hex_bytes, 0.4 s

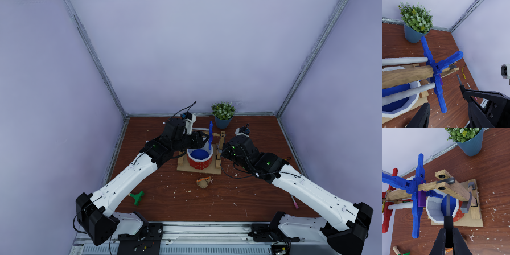R 140 625 393, -26 62 74, 86 50 -12, 11. L 36 575 416, 71 47 52, 69 -60 -41, 50. Camera 895, -2 77 64, 100 3 0

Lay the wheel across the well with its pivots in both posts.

8047FD80981880480DFFF800800800800800800777
